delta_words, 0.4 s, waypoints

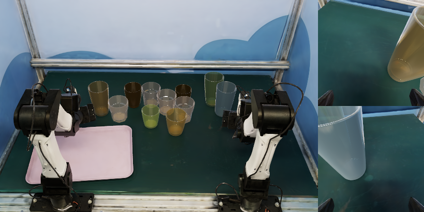R 320 894 992, 6 47 88, 100 3 -8, 97. L -320 885 1011, -5 48 88, 98 -13 12, 98. Camera 963, 0 65 76, 100 0 0

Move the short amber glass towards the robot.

R left 23 down 6 near 16 tipnear 8 cw 1
